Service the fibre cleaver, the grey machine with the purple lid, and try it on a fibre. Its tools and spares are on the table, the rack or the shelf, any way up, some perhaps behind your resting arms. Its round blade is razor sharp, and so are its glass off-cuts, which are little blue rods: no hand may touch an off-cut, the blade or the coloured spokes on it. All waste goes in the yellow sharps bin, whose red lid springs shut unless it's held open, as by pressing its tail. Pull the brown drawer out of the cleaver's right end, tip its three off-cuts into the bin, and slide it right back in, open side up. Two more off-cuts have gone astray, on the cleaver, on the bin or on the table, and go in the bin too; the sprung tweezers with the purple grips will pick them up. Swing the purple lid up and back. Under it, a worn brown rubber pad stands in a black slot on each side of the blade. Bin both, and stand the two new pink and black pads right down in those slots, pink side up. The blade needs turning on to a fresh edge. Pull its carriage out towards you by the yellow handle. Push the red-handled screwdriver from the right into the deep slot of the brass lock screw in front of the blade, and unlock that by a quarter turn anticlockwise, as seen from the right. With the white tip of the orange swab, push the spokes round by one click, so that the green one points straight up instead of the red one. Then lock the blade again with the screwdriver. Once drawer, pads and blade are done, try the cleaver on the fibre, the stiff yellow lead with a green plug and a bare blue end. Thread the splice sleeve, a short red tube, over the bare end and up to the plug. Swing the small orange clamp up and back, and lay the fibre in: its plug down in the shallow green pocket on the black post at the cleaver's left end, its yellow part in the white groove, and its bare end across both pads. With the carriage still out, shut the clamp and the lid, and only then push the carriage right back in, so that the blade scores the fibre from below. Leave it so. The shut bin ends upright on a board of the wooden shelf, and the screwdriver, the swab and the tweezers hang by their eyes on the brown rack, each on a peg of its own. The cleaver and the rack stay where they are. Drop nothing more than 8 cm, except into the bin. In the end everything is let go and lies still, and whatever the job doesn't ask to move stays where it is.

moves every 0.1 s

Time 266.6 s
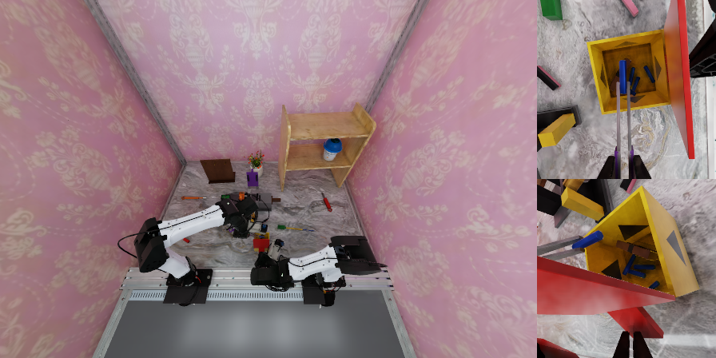C553 R487712298461567563574564478005 L474699318523597498485502401014

L505507496497503496500
L506507497497503496500
L507506497497503496500
L508502498497503496500
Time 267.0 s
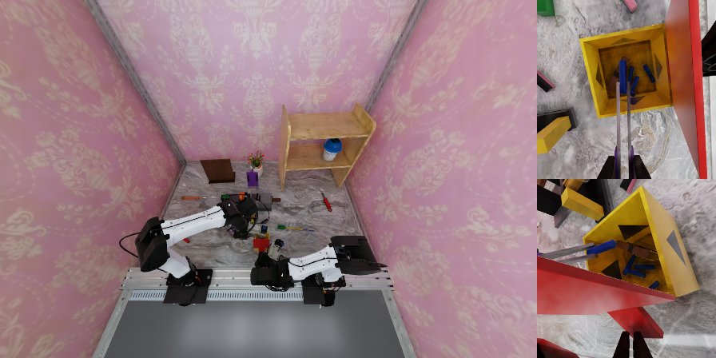C553 R487712298461567563574564478005 L474702317522598498484502401014

L507500497497503496500
L506499497497502496500
L506498497497502495500
L505498497497502496500
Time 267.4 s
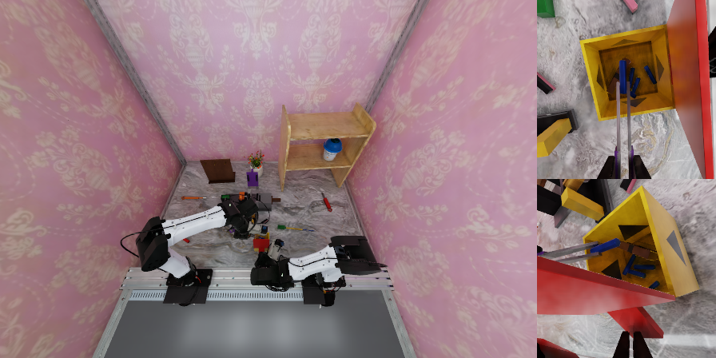C553 R487712298461567563574564478005 L474702318522597498483502401014

L505498496497502496500
L504498497497502497500
L503498498498501497500
L502498499
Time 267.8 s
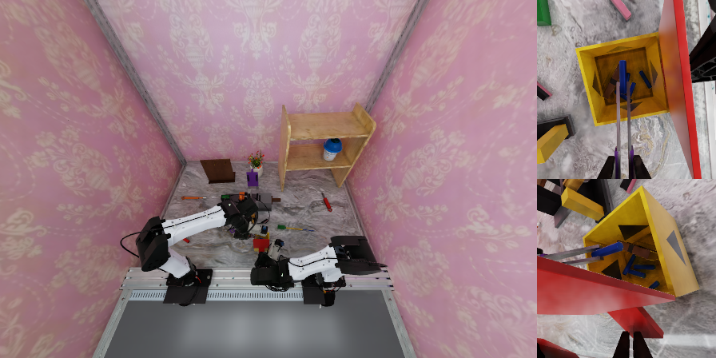C553 R487712298461567563574564478005 L475702317525597495482499402014

hold
hold
hold
hold
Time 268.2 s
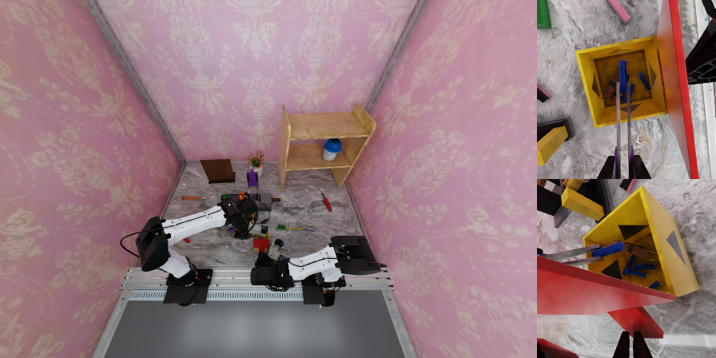C553 R487712298461567563574564478005 L475702317526596494482499402014

L500499501501500500504
hold
hold
hold
